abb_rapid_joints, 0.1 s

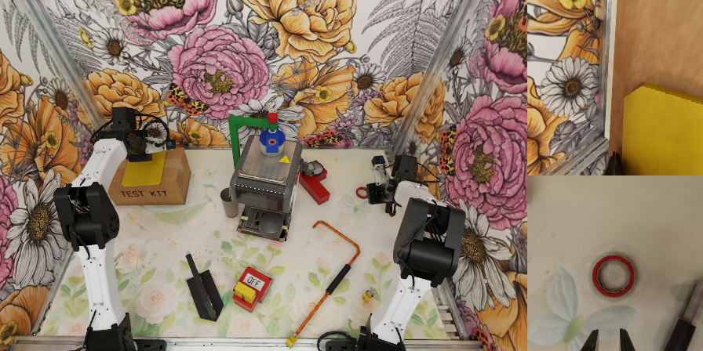R joints -17 112 75 -21 -14 -21, 467 -410 78, 57 7 -82, 13 -99 1, 16. L joints 6 133 123 -41 0 91, 600 364 154, 63 6 -77, -77 -7 -64, 0. Camera -124 -52 883, 64 1 -77, 1 -100 -1
T_ROB_R: MoveAbsJ [-17.0,112.3,75.2,-21.2,-13.7,-21.2], vmax, fine, tool0;
T_ROB_R: g_MoveTo 16.1;
T_ROB_L: MoveAbsJ [6.2,133.3,123.1,-41.1,0.1,90.7], vmax, fine, tool0;
T_ROB_L: g_MoveTo 0.0;

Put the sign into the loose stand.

T_ROB_R: g_MoveTo 15.8;
T_ROB_L: MoveAbsJ [6.2,133.5,122.5,-39.7,0.0,90.7], vmax, fine, tool0;
